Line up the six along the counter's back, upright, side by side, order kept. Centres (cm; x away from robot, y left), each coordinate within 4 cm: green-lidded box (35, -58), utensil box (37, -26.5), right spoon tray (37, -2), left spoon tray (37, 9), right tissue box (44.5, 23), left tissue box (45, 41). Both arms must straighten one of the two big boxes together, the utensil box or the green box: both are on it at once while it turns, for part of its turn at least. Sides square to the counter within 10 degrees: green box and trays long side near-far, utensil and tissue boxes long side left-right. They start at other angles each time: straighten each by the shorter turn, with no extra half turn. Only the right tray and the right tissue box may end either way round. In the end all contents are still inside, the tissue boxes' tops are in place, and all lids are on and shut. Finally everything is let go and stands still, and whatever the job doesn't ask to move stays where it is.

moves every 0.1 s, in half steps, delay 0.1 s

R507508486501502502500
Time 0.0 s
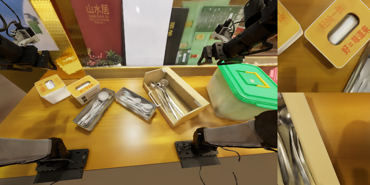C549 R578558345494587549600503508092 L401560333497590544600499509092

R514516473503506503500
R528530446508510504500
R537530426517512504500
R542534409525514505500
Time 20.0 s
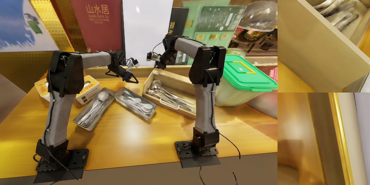C549 R529608403462589525511478597000 L497609362582552476504453412000

L489460524524512483500
L492448528524506485500
L494446536524502485500
L495446541524498485500
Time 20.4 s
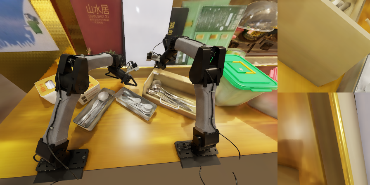C549 R529608403462589525511478597000 L497609361581551471498453412000

L495454541523498487500
L492464535518496488500
L498468530518498490500
L502478519512500493500
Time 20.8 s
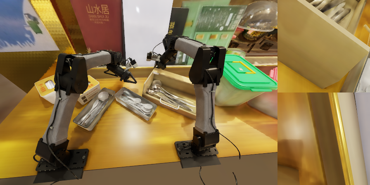C549 R529608403462589525511478597000 L495606364583549474497457410000

L506482511512500495500
L505488506507500496500
L503496500
L500496497
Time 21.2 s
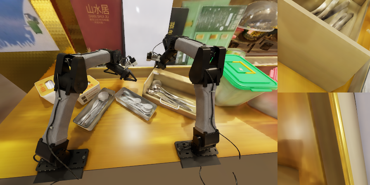C549 R529608403462589525511478597000 L496604366585548476496462408000

L499498493
L499498493
L499496493
L500490497
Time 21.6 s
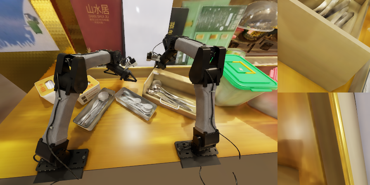C549 R529608403462589525511478597000 L496605366585548476496461408000

L500488497
L499490498
L499494498
hold
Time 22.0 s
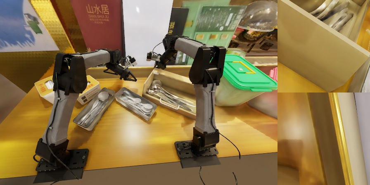C549 R529608403462589525511478597000 L496604366585548477496462408000

hold
L500504500
hold
R505490496495514504500 L509520485510506502500
R511478494491526508500 L517534473520512502500
R520464486486544511500 L529546466524512501500
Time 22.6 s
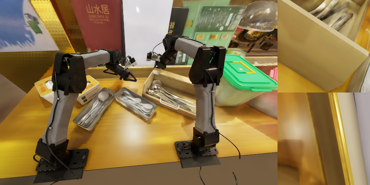C549 R530608403462589525514479597000 L495606363584548476496461408000

R528450480481556515500 L547544469530512499500
R535436474480564516500 L558530476527510498500
R541426471480566516500 L560516487523504499500
R541422471486566517500 L555502491517500499500
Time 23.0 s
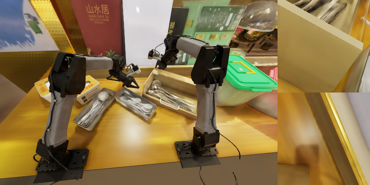C549 R532606400462590523535491593000 L501612356583548473490466406000

R541420469486566517500 L550494485513498497500
R541424469488566517500 L551486477509498495500
R540428467488564517500 L556482470509498492500
R545428466490566519500 L572480459509494492500
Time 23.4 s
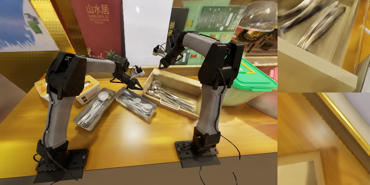C549 R537601393464591521560505580000 L506612353584548476491469405000

R550416482501570520500 L592478445511494491500
R562404481505578522500 L610474436512494490500
R572400474506586523500 L617470435514496489500
R577400465507592525500 L601470453515496487500
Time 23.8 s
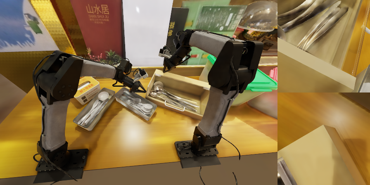C549 R545596379464592517582522552000 L515612345585549482498470405000

R577408458506594526500 L582470474515494487500
R579416451506594526500 L556472493514494489500
R581422447506594526500 L542474504514496489500
R584430439507594528500 L519494513513494497500
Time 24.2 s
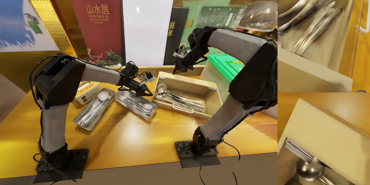C549 R555590366465591523593532516000 L520611341586548484500469405000

R586436432509594526500 L501516517511490507500
R586444425509592526500 L489516522514488507500
R587448421510590525500 L478512523514488507500
R588460415510590525500 L471500524526478513500
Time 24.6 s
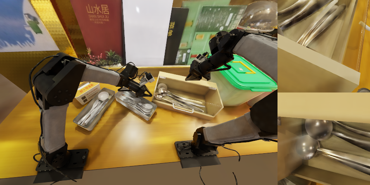C549 R567586347466589531586543471000 L519613340585550486502468405000

R590468411512588524500 L469490523538470518500
R585478412512584521500 L469480513556460527500
R582484414514578520500 L471474508568452532500
R574492424515568516500 L487472490576452536500
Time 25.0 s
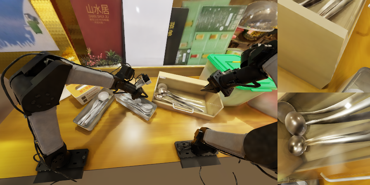C549 R580586327470586542556551435000 L513613337580560502516481403000

R568498431516560513500 L494470487580450535500
R561502439518548506500 L507472489583446532500
R560506443520542502500 L515470490587444530500
R560514443520540499500 L535464492588446526500
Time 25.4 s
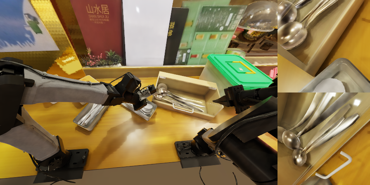C549 R589589312475582552517557419000 L515611325567567532528518406000

R560522443519540498500 L546456493592446520500
R555532444517540499500 L545456507580450512500
R549542447517540504500 L544464519569454508500
R541556456522542511500 L526464535551462502500
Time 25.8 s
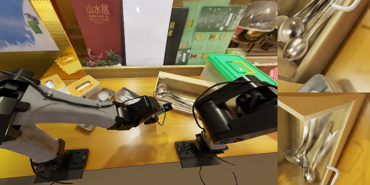C549 R597595302487576564489563423000 L524610314554558561533552421000

R539566463524546514500 L512462540539470497500
R539578481527546511500 L504466536526478494500
R546586493525544505500 L507474528521484494500
R551582502519538495500 L509480524517486496500
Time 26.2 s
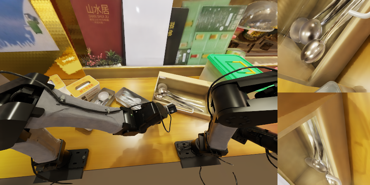C549 R596606298488562577454566440000 L525608317547550573539562432000

R555574504515534490500 L509482521515488496500
R549562506510530490500 L510486518513490497500
R535558505506522495500 L505490512509492498500
R534548503501518494500 L501494507507494499500
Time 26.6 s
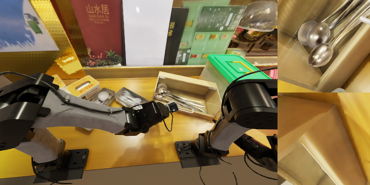C549 R597616302495551586442569456000 L526606319545546577542565436000

R544540500501516489500 L500496503
R546528493497514484500
R545520489495510481500
R544512487494508479500
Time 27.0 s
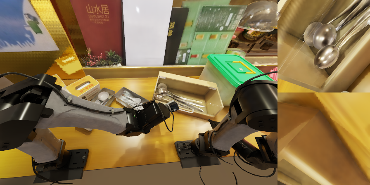C549 R596620304497547588436566462000 L526605320544543579544566439000

R541510487494506479500 L500504500
R538510487494506479500
R537510488492506481500
R534510488493504482500
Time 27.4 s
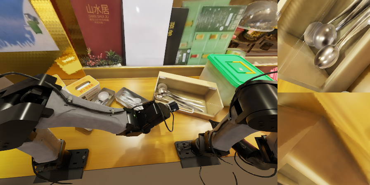C549 R598621304500548588437568463000 L526605320543543579544566439000

R528508490494504484500
R522504492495502488500
R516502494497502490500
R510498497498500494500
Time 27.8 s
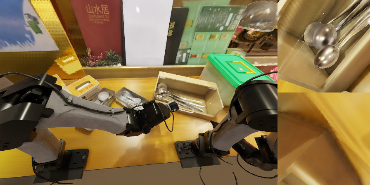C549 R600622303502549587439570462000 L526605320543543579544566439000

R507498496
R503498497
R503498497
hold
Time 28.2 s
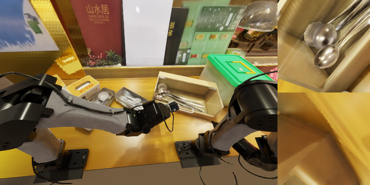C549 R601622303504550587441571462000 L526605320543543579544566439000

hold
hold
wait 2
L517514496490502503500
L536526494479504506500
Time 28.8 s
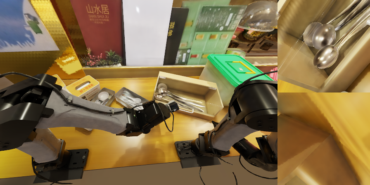C549 R602622303504550586441571462000 L527605319544544579544566439000

R497500503503500500500 L552552497468506518500
R495500504 L551578499462506529500
R495500507504500499500 L531596506468506537500
R495500509506502498500 L506604513475502542500
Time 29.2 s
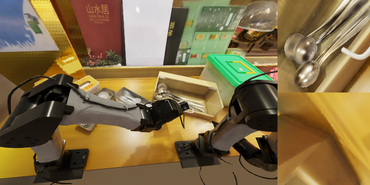C549 R602622303504550587441571462000 L539609319546554571537561430000

R495504519507502496500 L485594525486500540500
R497508528507502496500 L484574534492498535500
R503508542506502498500 L490546542497498525500
R513506551503502497500 L495524548498498517500
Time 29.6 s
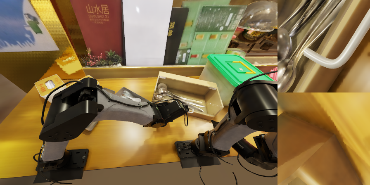C549 R602622305504548588442573463000 L541621323537565567528561426000

R529498551505500493500 L496514539499494511500
R541494549508500494500 L496512527498490510500
R552488551509498492500 L497514518498486510500
R558482558511494488500 L496516517498482510500
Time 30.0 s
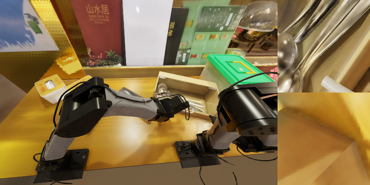C549 R603622313501548588445574460000 L544621328535565567528561426000

R563480570511488488500 L494518521498478510500
R566478578511486485500 L492518525499472511500
R565478586511484485500 L489518527499470511500
R562478589510486484500 L486518530499470511500
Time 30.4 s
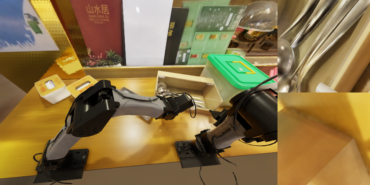C549 R608622323491546588448574456000 L550621332530566569534560428000

R559478591510484484500 L480520532500470513500
R555478592510486484500 L477520535500468513500
R549480592510486484500 L474520537500468513500
R545480590509486482500 L470520540500468513500
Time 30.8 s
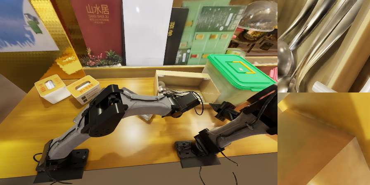C549 R613621334483545588452574453000 L553621335524566571540560430000

R537482573509490482500 L464520535501474514500
R530484556507494484500 L460520527500478516500
R524488535507498486500 L457520517500484516500
R522490526505500488500 L463518515501486514500
